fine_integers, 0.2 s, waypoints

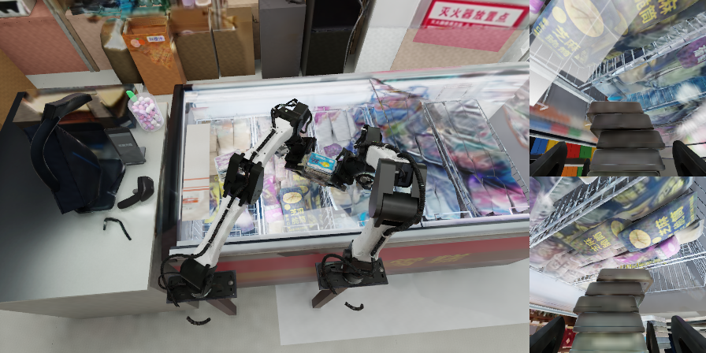R 338 -232 45, 30 43 -85, -87 50 -5, 93. L 386 -147 40, -19 -41 -89, 86 -50 5, 93. Camera -165 35 956, 49 -3 -87, -8 -100 -2
33815,-23229,4531,-13304,22596,3149,9341,38637,-14730,3968,24474,13870,-5450,9277

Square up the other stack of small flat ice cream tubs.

33851,-22570,3647,-13279,22660,3463,9369,38058,-15233,3782,24340,14116,-5961,9365
